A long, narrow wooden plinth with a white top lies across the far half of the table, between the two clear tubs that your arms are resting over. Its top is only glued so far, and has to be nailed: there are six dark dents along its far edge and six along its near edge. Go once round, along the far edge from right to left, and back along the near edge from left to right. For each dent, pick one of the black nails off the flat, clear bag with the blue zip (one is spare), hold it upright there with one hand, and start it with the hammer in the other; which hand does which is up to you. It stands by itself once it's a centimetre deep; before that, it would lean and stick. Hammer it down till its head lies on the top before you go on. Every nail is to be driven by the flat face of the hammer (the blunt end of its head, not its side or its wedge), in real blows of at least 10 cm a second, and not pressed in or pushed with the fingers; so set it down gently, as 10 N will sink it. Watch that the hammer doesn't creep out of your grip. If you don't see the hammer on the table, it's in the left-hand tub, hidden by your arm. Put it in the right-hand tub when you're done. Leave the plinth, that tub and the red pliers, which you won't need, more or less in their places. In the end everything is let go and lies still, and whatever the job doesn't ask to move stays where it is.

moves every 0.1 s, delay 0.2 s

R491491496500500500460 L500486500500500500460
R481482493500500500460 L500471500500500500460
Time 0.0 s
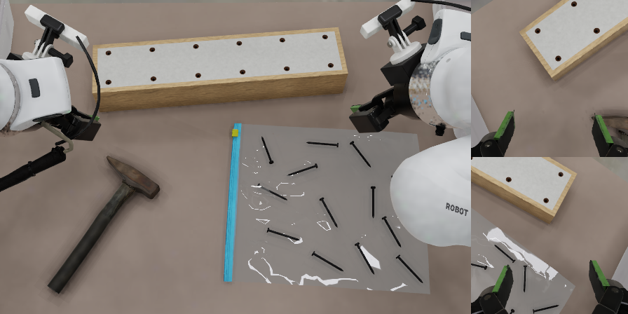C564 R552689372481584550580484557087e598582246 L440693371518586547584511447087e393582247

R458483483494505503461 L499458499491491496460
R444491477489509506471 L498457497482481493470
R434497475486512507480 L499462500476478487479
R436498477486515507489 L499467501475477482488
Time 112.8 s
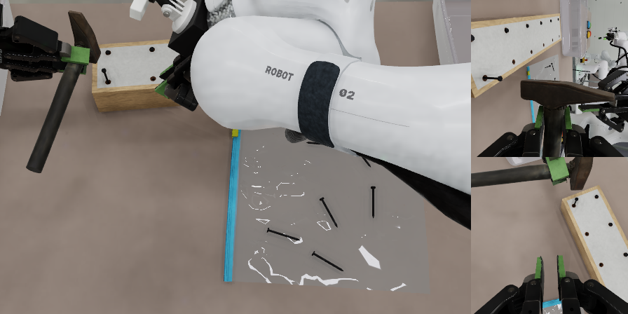C564 R477671365445583514524500597017e582585268 L448675378594534504534406490023e393586276

hold
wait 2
L514508501501501503490
L529516502502501506490
L517531505501500505490
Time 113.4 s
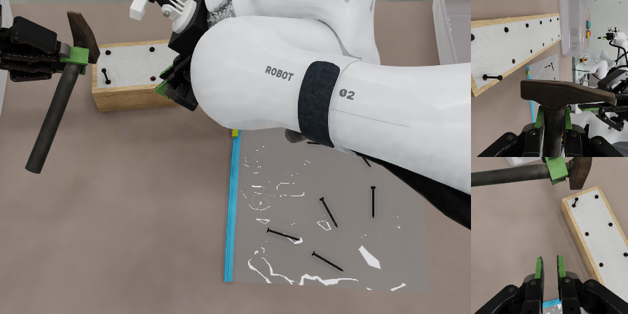C564 R477671365445583514524500597017e582585268 L449676378594534504535407489023e394586277

L492541507
L488516502501500503490
L512482497502501506490
L510492501502499507490
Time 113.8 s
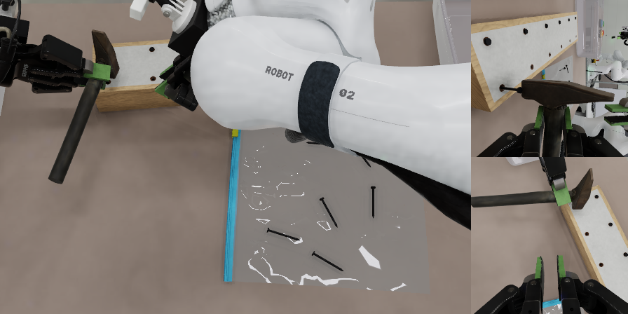C564 R477671365445583514524500597017e582585268 L452689378592539503539409488023e395587280

L491527501
L494531500499500502490
L524487497501501503490
L529470497502499505490
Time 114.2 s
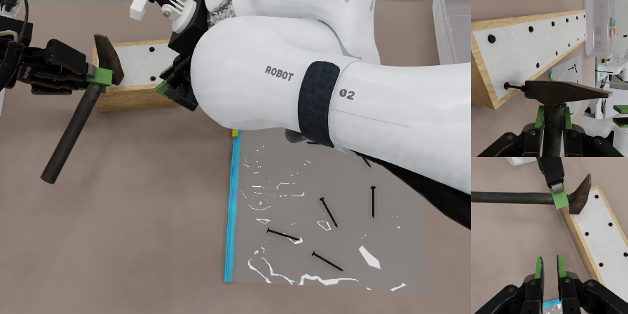C564 R477671365445583514524500597017e582585268 L452692378590544503544411487023e396586277

L510490494
L472531505
L463541512
L478509507
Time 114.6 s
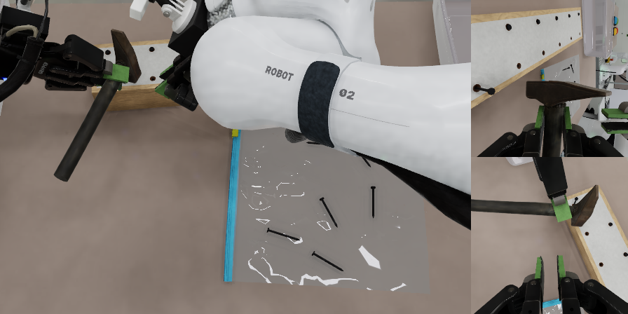C564 R477671365445583514524500597017e582585268 L457687377588548505548413486022e396586275

L496473501
L498468501
L498480498
L498502498
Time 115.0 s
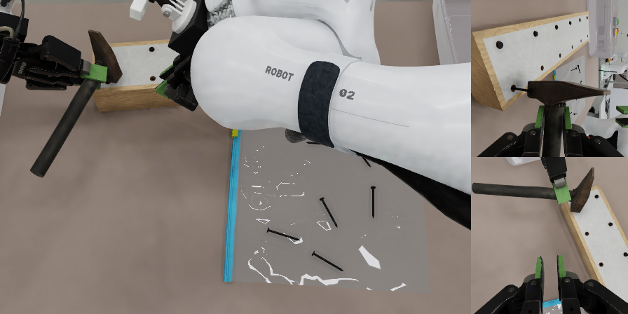C564 R477671365445583514524500597017e582585268 L451682379588547505548413485022e395587278

L500502501
L501498501
hold
hold
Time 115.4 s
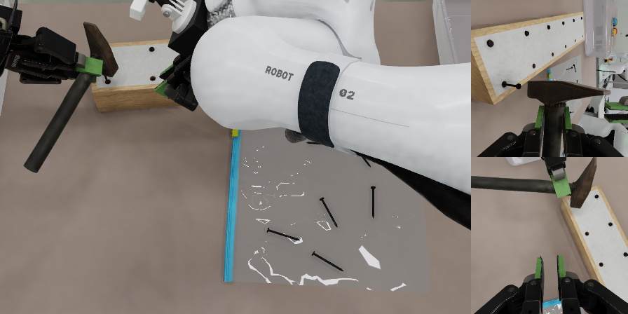C564 R477671365445583514524500597017e582585268 L451683379588547505548413485022e395585274

hold
L495490499503494501490
L491479498507488502490
L491477495508488502490
L496485493505493501490
L498498501502497500490
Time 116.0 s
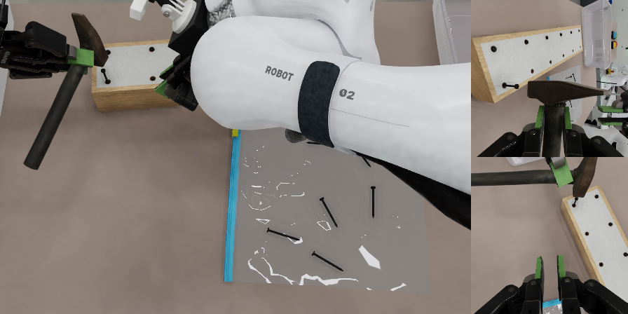C564 R477671365445583514524500597017e582585268 L448676378586548519551415485022e394584267

L499501503
hold
hold
hold
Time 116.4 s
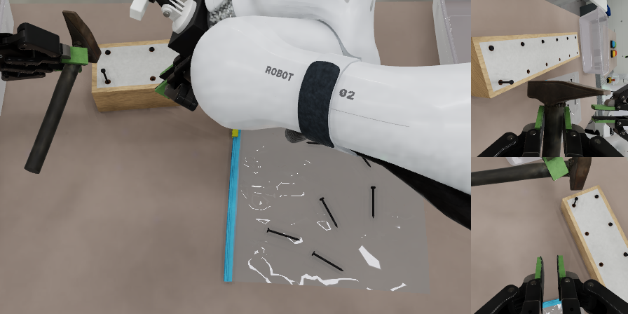C564 R477671365445583514524500597017e582585268 L447675378585548522551416485022e393583261

hold
R494507509
R488514519
R482519528499497508500
R480518530499494516500
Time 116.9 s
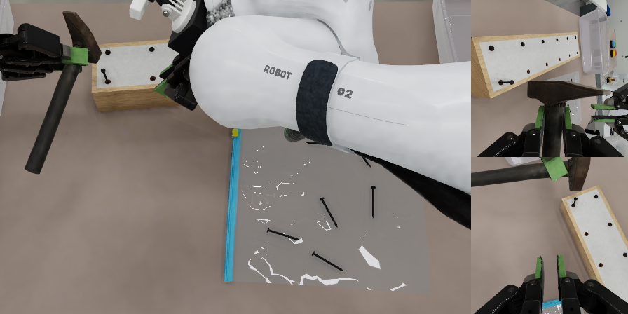C564 R475673368446583514524499597017e580587271 L447675379585548522551415485022e393583261

R484511526501494520500
R484508521503496520500
R480510516505501519500
R481515517506504518500
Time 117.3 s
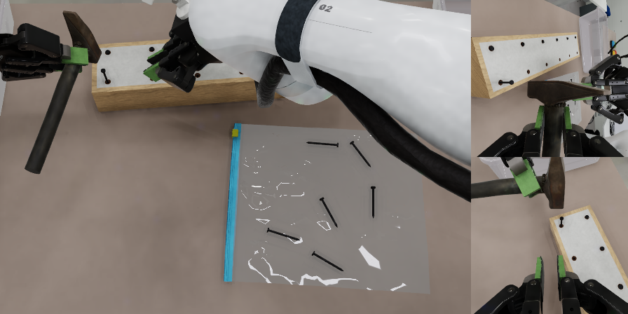C564 R469680379427568511517503598017e574592282 L448675379585548522551415485022e393583261

R480522513505505512500
R478523509504504509500
R482518506502503504500 L492503491
R487513504 L485505482500500501490
